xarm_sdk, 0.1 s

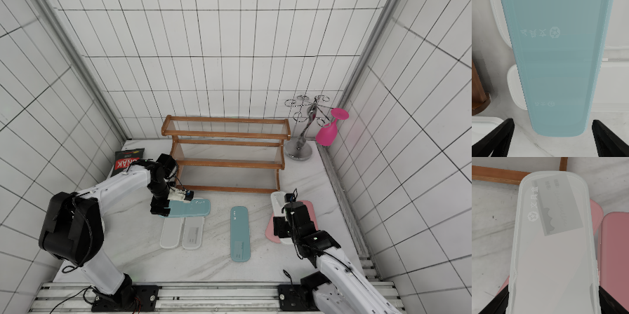R 235 -252 67, 61 4 -79, 6 -100 0, 72. L 309 218 63, 1 2 -100, -100 0 -1, 87. Camera -56 -59 791, 65 0 -76, -1 -100 0
right.set_servo_cartesian([235.0, -252.2, 67.3, -180.0, -37.4, 3.6])
right.set_gripper_position(663)
left.set_servo_cartesian([309.4, 218.4, 62.6, -179.6, 1.2, -90.2])
left.set_gripper_position(798)

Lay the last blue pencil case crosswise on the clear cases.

right.set_servo_cartesian([235.0, -252.0, 67.4, -180.0, -37.4, 3.7])
right.set_gripper_position(285)
left.set_servo_cartesian([292.4, 196.7, 82.9, -180.7, 0.3, -84.3])
left.set_gripper_position(805)
